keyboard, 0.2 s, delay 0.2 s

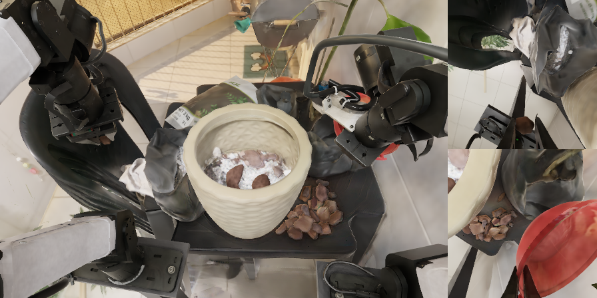R 212 401 327, 6 87 48, 73 -37 57, 4. L -249 346 326, -15 96 24, 92 5 38, 19. Camera 707, -6 77 63, 100 8 0

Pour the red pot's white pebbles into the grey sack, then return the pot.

R> d10 f14 s6 k1 q1 x4 L> d10 r1 w2 e1 x19
